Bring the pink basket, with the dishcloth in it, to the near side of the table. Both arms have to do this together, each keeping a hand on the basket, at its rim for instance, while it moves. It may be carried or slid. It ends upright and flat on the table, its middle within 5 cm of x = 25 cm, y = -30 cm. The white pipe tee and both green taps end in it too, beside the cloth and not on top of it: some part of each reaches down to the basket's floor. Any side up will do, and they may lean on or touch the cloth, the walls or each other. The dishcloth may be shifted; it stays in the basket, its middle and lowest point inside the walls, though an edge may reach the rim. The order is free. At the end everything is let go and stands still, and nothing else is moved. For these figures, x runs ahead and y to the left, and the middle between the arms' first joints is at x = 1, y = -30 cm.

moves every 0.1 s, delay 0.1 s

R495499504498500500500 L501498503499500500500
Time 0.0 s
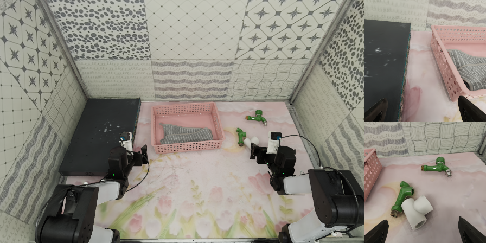C551 R595699383494537593600508503090 L452699379512543590599488493091

R490497507497499500500 L503496505498500500500
R481493516493499500500 L506492511496499500500
R472487524491498500500 L509487518495498500500
R478489519492500500500 L507487516496498500500
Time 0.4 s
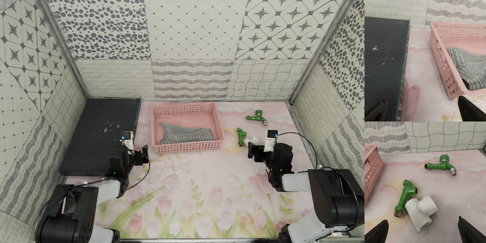C551 R589698388491542590600507506090 L454697381512545588599488492091

R478493517490501500500 L505492516494497501500
R478500515486501499500 L505500515491496501500
R472497521484500499500 L508499519489496501500
R479499515488501500500 L505499514492496500500
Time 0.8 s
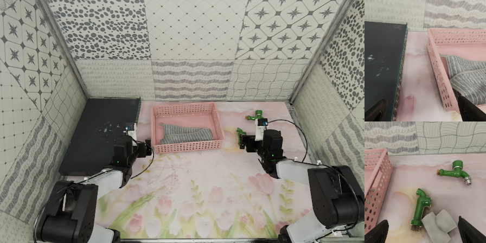C551 R581694394489548587599507508090 L456694386511549586599489494091

R481505512486501500500 L505500515491496501500
R479510511483501499500 L506503516489495501500
R471504519482500499500 L510501523488495501500
R477501514487501499500 L507499517491496501500
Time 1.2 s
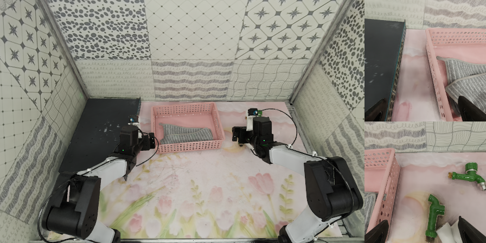C551 R571691403487559580599508510090 L460693393509557582599489497091

R479504512487501499500 L506503516490495501485
R479510512484501499500 L507507517488495502485
R474509518484500499500 L510507522488495502492
R478506512487500499500 L507505516491496501500
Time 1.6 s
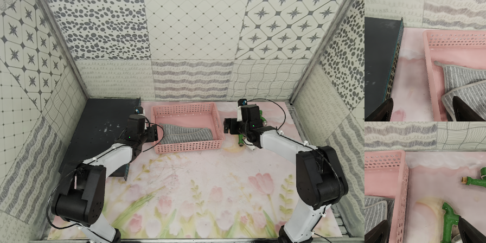C551 R563690410486567573599509511090 L464693400507564577599490500076

R482509506488501499466 L504506511491496501480
R486512504488501498466 L503507509491496501480
R487512507489501498482 L505506511492496501489
R488511506491501499500 L505505510494497501500
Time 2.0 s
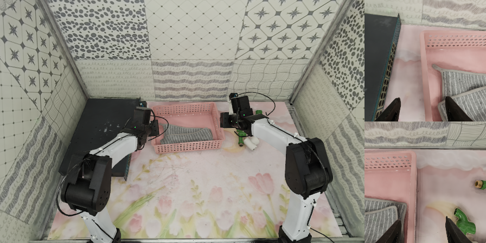C551 R557691413485573567599509512057 L465693404505568573599490502057

R490509503492501499500 L503506507494497501500
R492507502494501499500 L501505506495497501500
R492506503495501499500 L501504506496497501500
R492506503495501499500 L502503506497497501500
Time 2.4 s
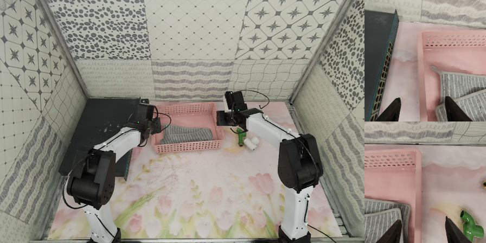C551 R554693416486577563599509511056 L467695406504572569599491504057

R492506504495501500500 L503502506497497501500
R492506504495501500500 L503502507497497501500
R495505502496501500500 L501501505498498501500
R496505500 L499501504498498501500
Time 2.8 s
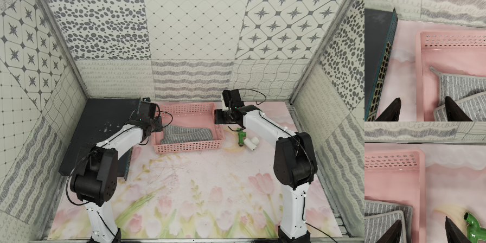C551 R552693418486579560599509511056 L468695408503573568599491505057

R497505498 L499502502
R497504499 L499501502
R497503500 L499501503
R497502500 L499500503
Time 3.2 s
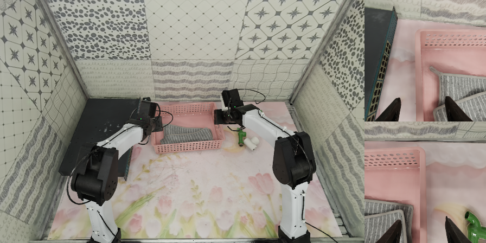C551 R552694417486580559599509511056 L468695408503574567599491505057

R499501500 L499500503
R500501500
hold
hold
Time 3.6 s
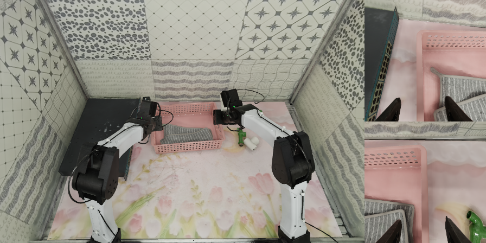C551 R551694417486580558599510510056 L467695408501574567599492507057

hold
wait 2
R500507503500499499494 L500507502500500500493
R499514505501499499494 L500514504500500500493
R499518507501499500484 L500519506500500500484
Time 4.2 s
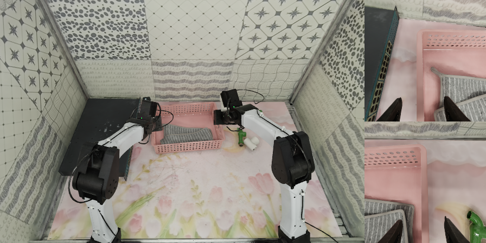C551 R551695417486580558599509510052 L468696408501575566599492507052

R499517507501500500487 L499518507501500500488
R500516506501500500493 L498514506502500500494
R501514504 L498510505
R501513504 L498510504
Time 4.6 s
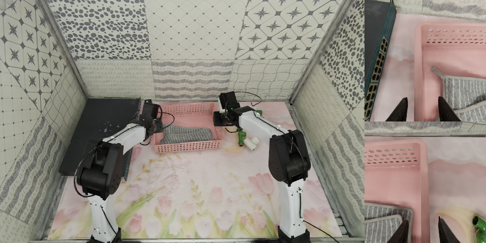C551 R550700419486580558599509510038 L468701410501575566599492507039

R501513503 L497513502
R502514502 L496515501
R502515502 L496516500
R503513500 L497512500
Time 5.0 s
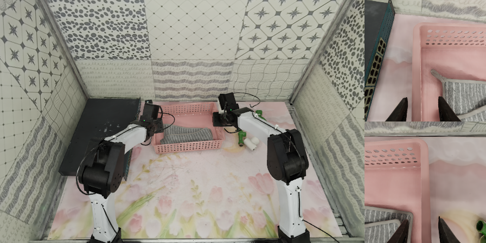C551 R550703420486580559599510510038 L469704411501575566599492507039

R503510500 L497509499
R503507499 L497507499
R503506499 L497506498
R503507499 L496507498
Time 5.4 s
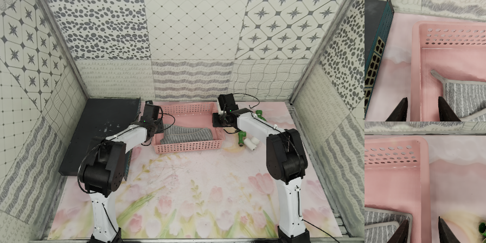C551 R550703421486580559599510510038 L469704412501574567599492507039

R503507499 L497507498
R503506499 L497506498
R502504499 L497503499
L498501500
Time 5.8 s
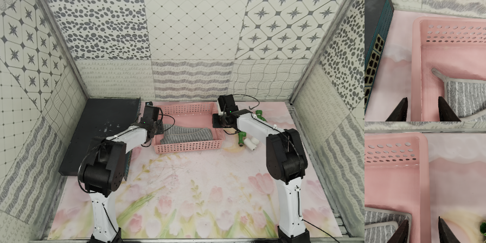C551 R550705420486580558599510510038 L468706411501575567599492507039

hold
hold
hold
hold
